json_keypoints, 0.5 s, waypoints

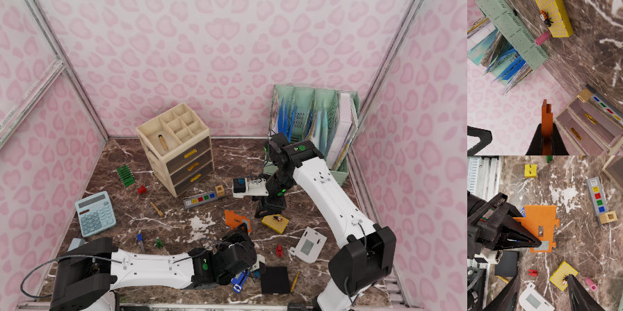R 259 -114 235, -10 45 -89, 99 9 -7, 55. L 229 -72 154, 85 -30 -43, -12 67 -73, 9. Camera -103 -57 912, 63 2 -77, 1 -100 -1
{"right": {"points": [271.5, -167.5, 341.4, 221.8, -117.4, 237.3, 296.8, -110.5, 232.2]}, "left": {"points": [126.2, -36.0, 205.0, 226.8, -62.5, 143.4, 230.4, -82.0, 164.5]}}

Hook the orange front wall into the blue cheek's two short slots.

{"right": {"points": [271.7, -167.7, 340.5, 222.2, -117.4, 236.3, 297.5, -110.7, 231.3]}, "left": {"points": [106.6, -15.2, 248.2, 179.3, -46.5, 157.4, 187.3, -59.3, 170.5]}}
